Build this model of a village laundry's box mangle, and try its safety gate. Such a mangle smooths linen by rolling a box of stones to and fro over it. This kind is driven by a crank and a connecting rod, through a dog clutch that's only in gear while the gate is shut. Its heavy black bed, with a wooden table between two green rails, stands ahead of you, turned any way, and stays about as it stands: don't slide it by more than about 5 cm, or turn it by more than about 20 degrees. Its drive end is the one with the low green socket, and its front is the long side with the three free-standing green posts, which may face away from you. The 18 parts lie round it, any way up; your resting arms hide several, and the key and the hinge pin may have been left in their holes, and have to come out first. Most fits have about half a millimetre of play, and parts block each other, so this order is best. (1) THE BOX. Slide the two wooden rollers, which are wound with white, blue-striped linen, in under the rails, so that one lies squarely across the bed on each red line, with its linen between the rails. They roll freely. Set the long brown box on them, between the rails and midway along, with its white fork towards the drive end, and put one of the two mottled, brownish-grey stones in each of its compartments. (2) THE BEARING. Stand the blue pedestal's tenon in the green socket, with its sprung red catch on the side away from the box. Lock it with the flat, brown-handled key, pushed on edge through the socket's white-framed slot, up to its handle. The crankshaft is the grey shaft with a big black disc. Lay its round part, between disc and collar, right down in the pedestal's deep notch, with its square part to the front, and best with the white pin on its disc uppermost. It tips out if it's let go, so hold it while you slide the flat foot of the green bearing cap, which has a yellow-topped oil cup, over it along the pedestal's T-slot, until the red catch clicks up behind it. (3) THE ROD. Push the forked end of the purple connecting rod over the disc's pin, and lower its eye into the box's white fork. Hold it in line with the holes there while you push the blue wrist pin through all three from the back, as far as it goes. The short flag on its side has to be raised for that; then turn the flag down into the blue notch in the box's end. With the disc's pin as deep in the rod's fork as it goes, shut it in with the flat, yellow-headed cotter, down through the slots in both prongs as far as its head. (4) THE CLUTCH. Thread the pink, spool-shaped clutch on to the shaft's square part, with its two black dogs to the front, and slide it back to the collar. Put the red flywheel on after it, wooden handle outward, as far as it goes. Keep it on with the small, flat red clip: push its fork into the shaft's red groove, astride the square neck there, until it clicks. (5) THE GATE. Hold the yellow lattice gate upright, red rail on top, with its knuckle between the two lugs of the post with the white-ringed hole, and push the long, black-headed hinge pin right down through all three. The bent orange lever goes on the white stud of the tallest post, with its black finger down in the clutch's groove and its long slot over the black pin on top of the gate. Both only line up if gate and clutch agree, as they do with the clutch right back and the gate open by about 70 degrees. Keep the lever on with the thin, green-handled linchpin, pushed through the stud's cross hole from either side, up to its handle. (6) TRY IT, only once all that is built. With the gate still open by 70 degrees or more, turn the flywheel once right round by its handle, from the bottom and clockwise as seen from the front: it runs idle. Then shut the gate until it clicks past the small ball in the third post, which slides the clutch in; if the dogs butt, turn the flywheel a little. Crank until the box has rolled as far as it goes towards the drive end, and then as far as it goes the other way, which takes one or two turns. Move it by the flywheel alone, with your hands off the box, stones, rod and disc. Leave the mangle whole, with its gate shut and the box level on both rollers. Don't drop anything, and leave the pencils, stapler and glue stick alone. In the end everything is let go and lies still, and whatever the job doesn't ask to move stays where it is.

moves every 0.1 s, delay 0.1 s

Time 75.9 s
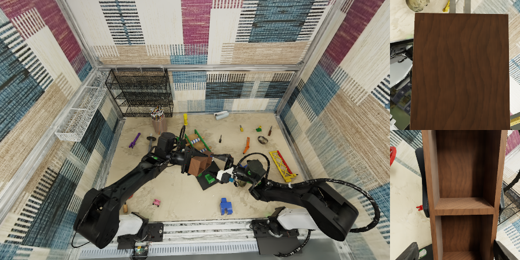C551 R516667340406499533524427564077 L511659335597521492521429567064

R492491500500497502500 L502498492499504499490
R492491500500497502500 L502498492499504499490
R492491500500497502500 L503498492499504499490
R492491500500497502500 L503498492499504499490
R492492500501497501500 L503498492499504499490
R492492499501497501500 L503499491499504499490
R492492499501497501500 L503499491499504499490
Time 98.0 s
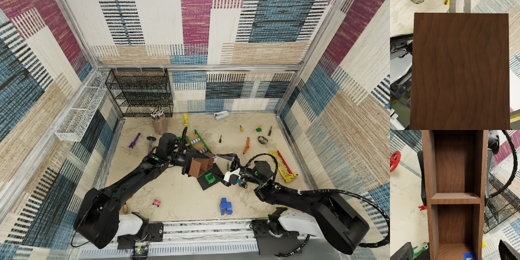C551 R521665337405498531522427565089 L512659332597519488522429567064

R488497505
R490497505
R490496505
R493496505
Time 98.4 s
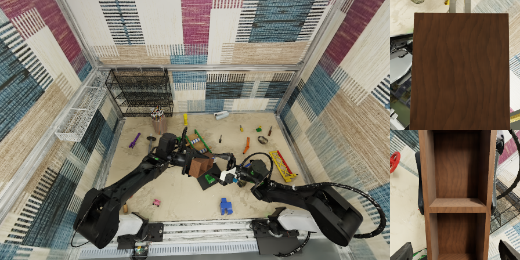C551 R517665338405498530522427565089 L512659332597519488522429567064

R493497504
R492499503500500500500
R490499502
R492499502
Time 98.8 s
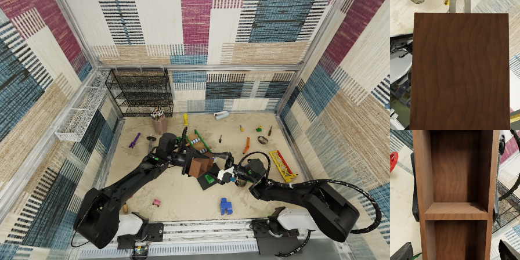C551 R515665339405498530522427565089 L512659332597519488522429567064

R496499502
R498499502
R499499502
R499499501
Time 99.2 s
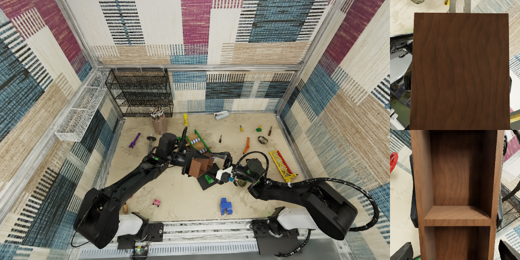C551 R514665339405497530523427565089 L512659332597519488522429567064

hold
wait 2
R499501500500499500460
R499501500500499499460
R500501500500499500460
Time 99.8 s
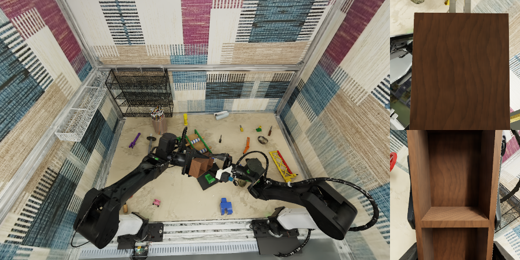C551 R514665339405497530522427565064 L512659332597519488522429567064

R500500500500499500460
R500500500500499500460
R500500500500500500460
hold
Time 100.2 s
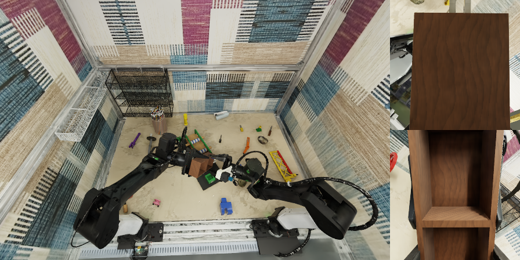C551 R514665340405497530522427565064 L512659332597519488522429567064

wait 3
L500499499500500500514
L500499499500500500512
L500499499500500500511
R501496500
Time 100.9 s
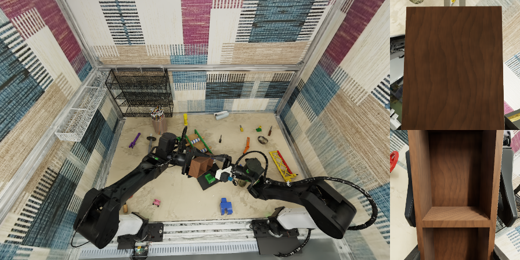C551 R514666340405499530521428566064 L512658332597519488522429567075

R501495500
R501495499
R500495499 L490502497499501501500
R500495499 L483503495498502501500
R501495500 L478503493497503501500
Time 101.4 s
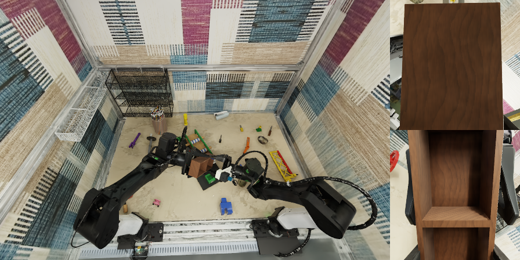C551 R514666340405499530521428566064 L510658332597519487523429567075

R501495500 L483502493497503501500
R501495499 L487500494498502501500
R500495499 L489499497
R500496499 L489498500
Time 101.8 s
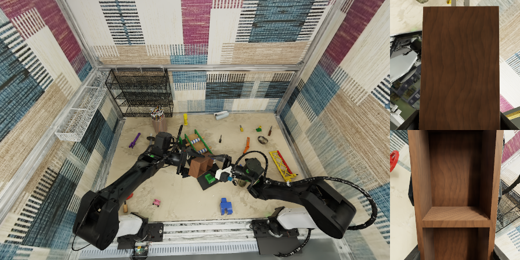C551 R514666340405499530522428566064 L506658332597519486524429567075

R501496500 L489498501500499500500
R501497500 L490500501
L490501501
L491500501498499501500
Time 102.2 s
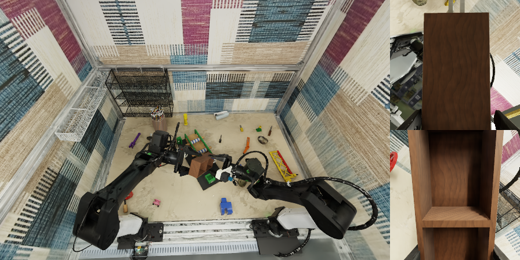C551 R514665340405497530522427565064 L503657334597519488522428566075

L493500500
L496502499
L497503498
L498502498
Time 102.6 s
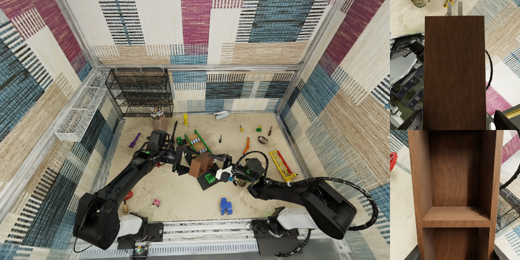C551 R514665340405497530523427565064 L502656334597519488522428565075

L498502498
L498502499
L498502499
hold
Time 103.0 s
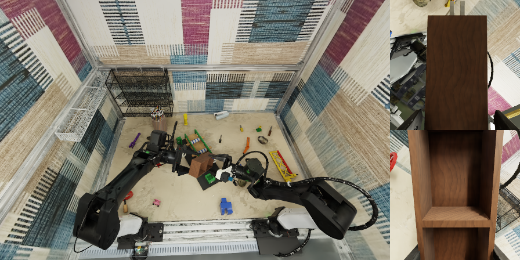C551 R514665340405497530523427565064 L502656334597520488522429566075

hold
hold
hold
hold
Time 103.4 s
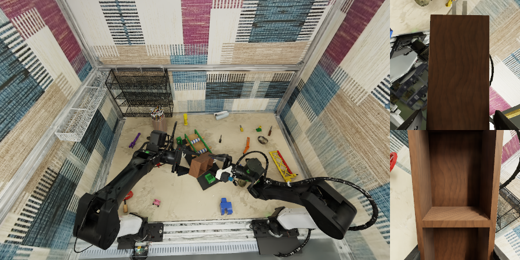C551 R514665340405497530523427565064 L502656333597520488523429567075

L487508503502498506500
L474516505503497512500
L476517504502497511500
L479525508503495516500
L481530512504493520500
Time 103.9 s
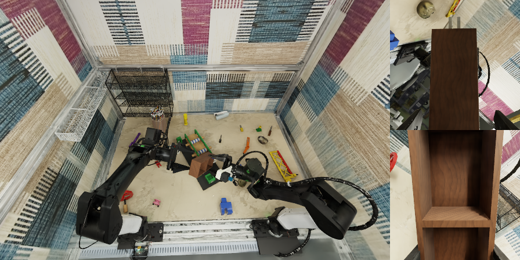C551 R514665340405497530522427565064 L495658337596527493525428565075

L479529520507490523500
L476529525508488525500
L474531524508488527500
L472531523507488527500
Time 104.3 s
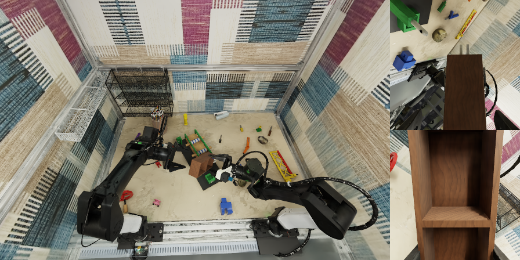C551 R514665340405497530522427565064 L490664343589545505533428562075

L468530523507488528500
L466529522506488528500
L463527521506489529500
L461525520506489529500
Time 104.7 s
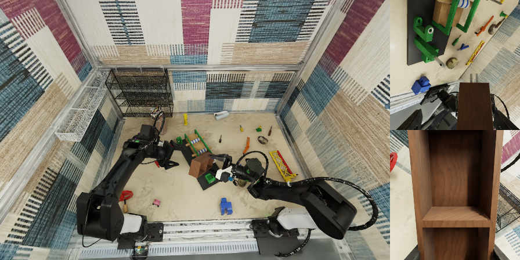C551 R514665340405497530523427565064 L482670349575563518543432560075

R496506507494501498490 L460523518505490528500
R493511515488503496490 L460521515504491526500
R488515525482505494490 L460518514503491526500
R485518532477507492490 L460516512503491526500
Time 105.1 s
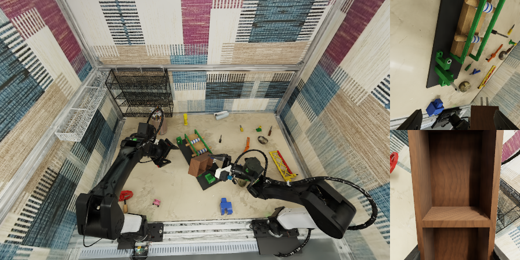C551 R513666341405500530522430568064 L474673353560576526551439560075

R483519538475510491490 L457514512503491527500
R483520540474511491490 L453513511503490528500
R484521540474512490490 L449510510503490529500
R484523537474512490490 L447508509502490530500
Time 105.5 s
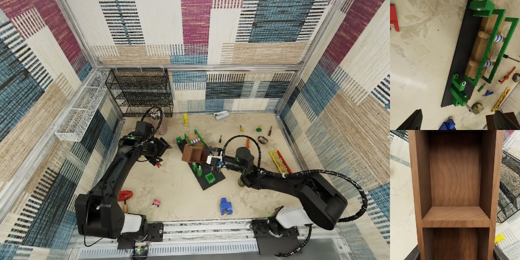C551 R506669354408515537524447581064 L462676357537586534560449562075

R486523534474512490490 L449505507502491529500
R486523531475512490490 L451503506501491528500
R488524528475512490490 L460502504501492523500
R489523527476512489490 L467501503500493518500
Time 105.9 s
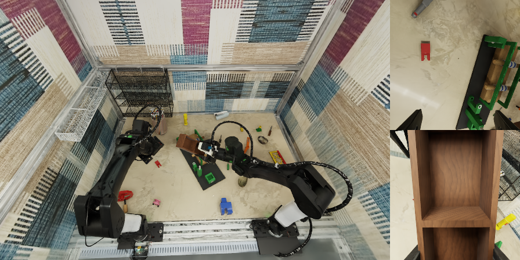C551 R502673365415531542531464588064 L451676359516591539565461565075

R491523525476513489490 L477502502500495513500
R492523523477513489490 L483502501499496509500
R494524520477514489490 L488503500499497507500
R496525518477514488490 L490503500499498506500
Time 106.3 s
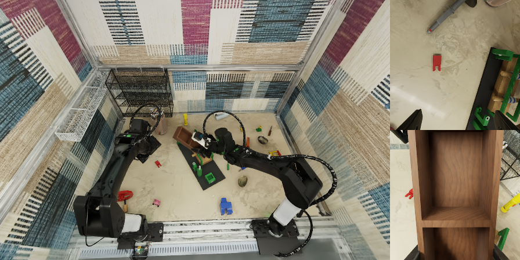C551 R499677374424547544540480589064 L447676360509591539566465566075

R498524515478515487490 L490503500499498506500
R500524513479515487490 L491503500499498505500
R503523510479515486490 L492503500499498504500
R505524509479515486490 L495502500500498503500
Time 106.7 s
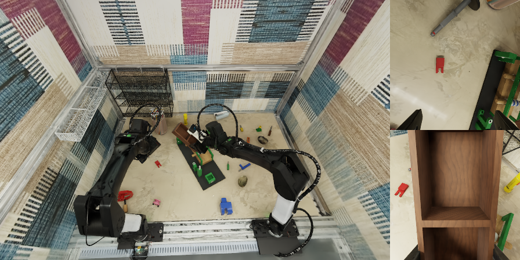C551 R497681380436563544552493585064 L446676360506592539567467567075

R508524507480516485490 L497501500
R511524504480516484490
R514524500481516483490
R515523498482516483490
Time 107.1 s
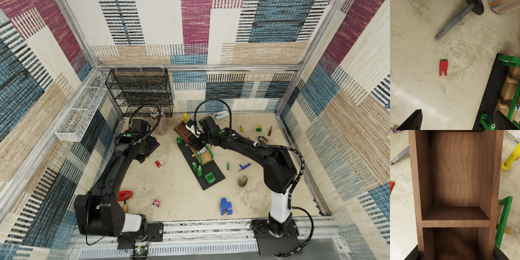C551 R498684384450576541564500577064 L444677360503592539567469568075

R519522495482517482490
R521522493483517481490
R524521490483517480490
R526520488484516480490
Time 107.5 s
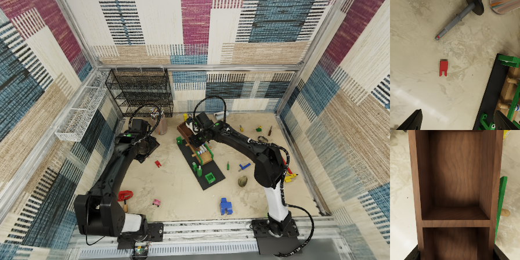C551 R501687385467587537576502565064 L444677360503592539567469568075

R524518487487512483490
R524517487489510484490
R522515487491509484490
R520513489492509485490
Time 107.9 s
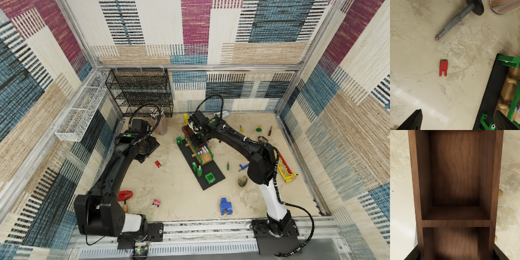C551 R505689384480593531583499555064 L444677360503592539567469568075

R517512490493507487490
R515515491494506488490
R513517493495505488490
R510517495495504489490
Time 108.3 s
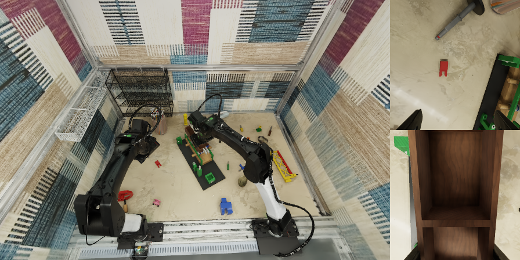C551 R507690384488595530587496549064 L444677360503592539566469568075

R509514494496502490490
R509511493496501491490
R510508492497500492490
R509507493497500493490
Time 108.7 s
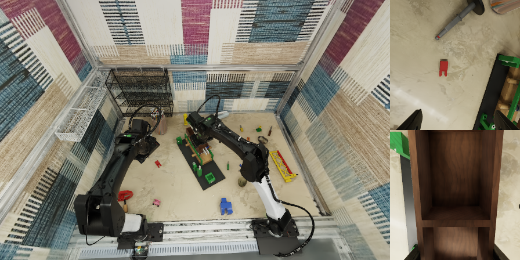C551 R507691384491595528588494547064 L444677360503592539566469568075

R508508493498499493490
R507508494498499494490
R505506496498499495490
R504505497499499497490
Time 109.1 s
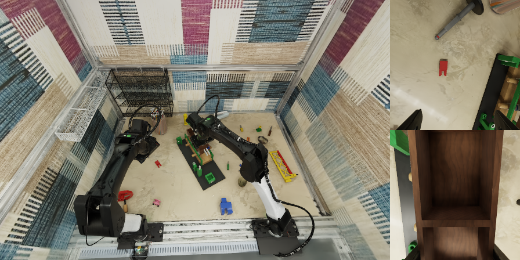C551 R509693382495596527588491547064 L445677360504592539566469568075

R502503499
hold
hold
hold
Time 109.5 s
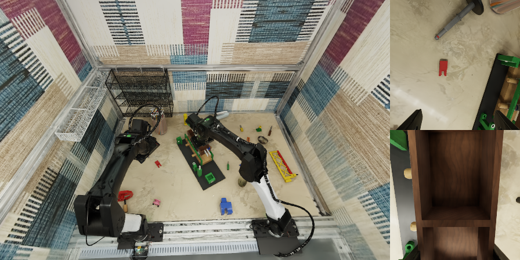C551 R509693382497596526588490547064 L445677360504592539566468568075

R499501501
R498502502
R498503503
R497505503
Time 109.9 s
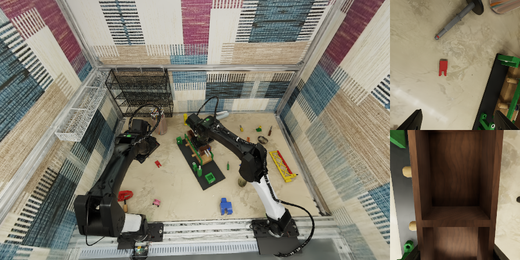C551 R509694382497597526587490548064 L445677360504592539566468568075

R498507502
R498507502
R496505502
R494501502501501503490
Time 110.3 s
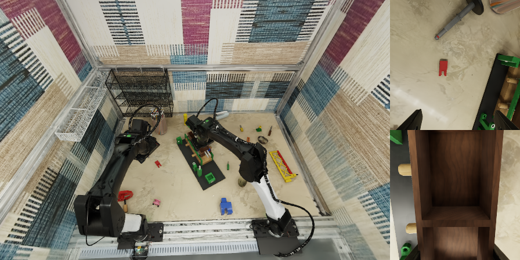C551 R510697382498597525587489548064 L445677360504592539566468568075

R493501502501501505490
R493502502500500506490
R494503502498500508490
R494504502497500510490
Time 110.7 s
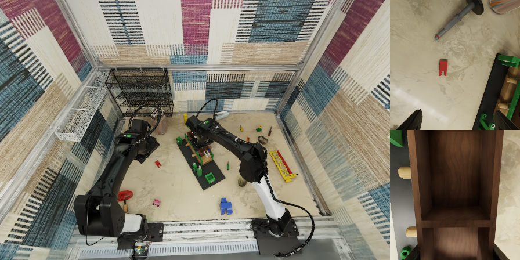C551 R509698382497596527587489548064 L445677360504592539566468568075

R496507502496500510490
R495509502496500510490
R497511502495501508490
R499514501495501507490
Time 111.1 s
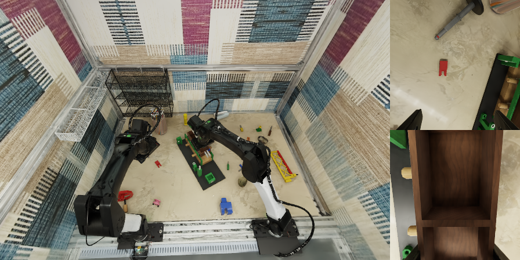C551 R509697382493596526587494548064 L445677360504592539566468568075

R500515501495501506490
R499515500495501505490
R499515500495501503490
R499515500495500503490
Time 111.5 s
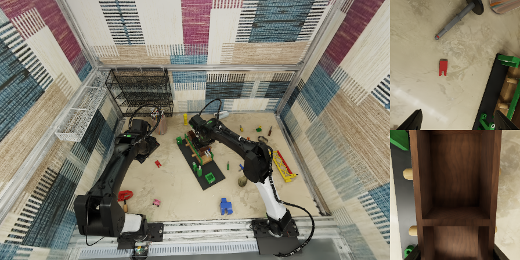C551 R509697383490596526588496548064 L445677360504592539566468568075

R499515500495501503490
R499515500495501503490
R499515500496500502490
R499515500496500502490
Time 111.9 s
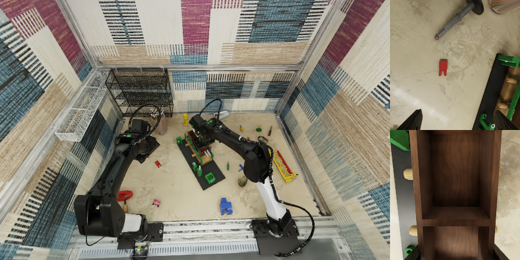C551 R510697383490596525588497548064 L445677360504592539566468568075

R499515500496500502490
R499515500496500502490
R499515500496500502490
R499515500496501502490
R499515500496500502490
R499515500496500502490
R500512497497501498490
R501509495498501495490
R499506495499501492490
R499502496501501490490
R502500497500501492490
R506495499500501494490
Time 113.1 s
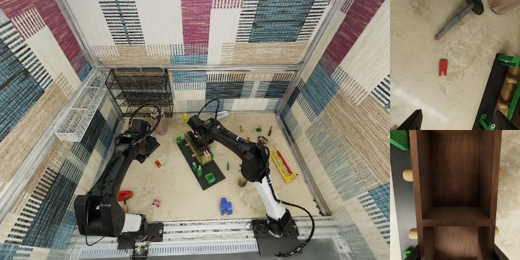C551 R508699383495596526587492548064 L445677360504592539566468568075

R506488501
R504484502501501498490
R503485501
R503489501
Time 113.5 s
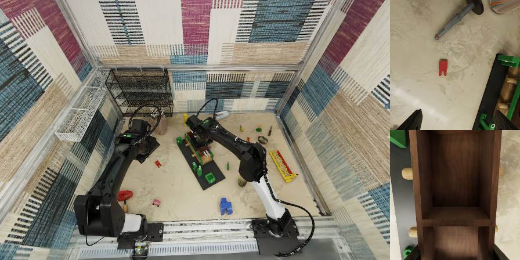C551 R509697382496597525587491548064 L445677360504592539566468568075

R503491502
R503491502
R502491503
R502491503
